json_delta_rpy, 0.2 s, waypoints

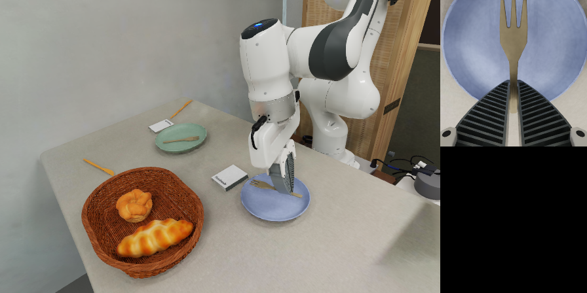R 363 108 53, -4 16 -99, -94 -34 -2, 9. Camera 745 412 514, -47 -69 -56, -78 62 -11

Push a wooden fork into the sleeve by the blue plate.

{"arm": {"position": {"x": -4.8, "y": -1.3, "z": 6.5}, "rotation": {"roll": -0.2, "pitch": 1.1, "yaw": -0.4}, "grip": 0.05}}
